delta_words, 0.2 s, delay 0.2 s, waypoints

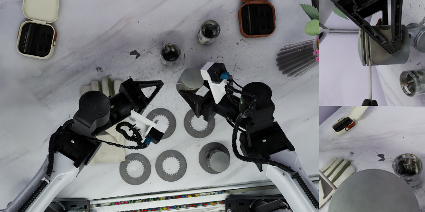R 96 714 87, -74 45 50, 65 32 69, 57. L 8 669 81, 81 31 50, -20 94 -26, 2. Camera 865, 2 100 5, 100 -2 0

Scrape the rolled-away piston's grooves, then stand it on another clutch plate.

R right 1 up 3 near 2 tipnear 1 cw 11 tipright 3 close 40 L left 5 up 18 near 2 tipaway 4 ccw 10 tipright 1 close 2
